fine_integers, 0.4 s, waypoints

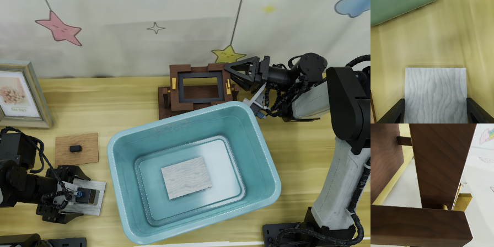R 409 -154 103, 25 97 1, -10 1 100, 20. L 128 224 15, -7 -50 -86, -98 17 -2, 79. Camera 59 -5 726, 32 -5 -95, -6 -100 3
40913,-15388,10309,1622,20408,20422,2013,12822,22445,1479,17326,-20747,4898,7910

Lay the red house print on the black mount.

40832,-15387,10635,1351,20323,20262,956,13044,22598,4348,17350,-20844,4900,5970
